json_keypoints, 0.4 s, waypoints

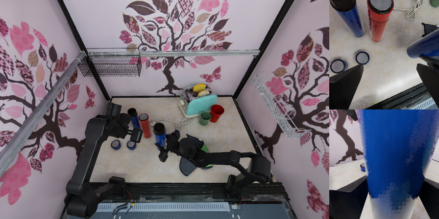R 235 88 174, 52 83 -19, 84 -53 0, 58. L 226 231 268, 36 -27 -89, -34 -93 15, 82. Camera -113 51 881, 63 0 -77, -1 -100 -1
{"right": {"points": [172.2, -11.9, 196.2, 202.2, 108.6, 173.7, 268.3, 66.8, 173.5]}, "left": {"points": [183.6, 263.7, 375.7, 208.8, 183.7, 275.9, 243.7, 278.0, 260.9]}}

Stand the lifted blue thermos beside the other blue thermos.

{"right": {"points": [172.2, -12.0, 196.1, 208.3, 104.7, 173.5, 262.1, 70.6, 173.4]}, "left": {"points": [173.1, 187.8, 427.6, 181.9, 96.0, 335.1, 257.3, 165.8, 330.3]}}
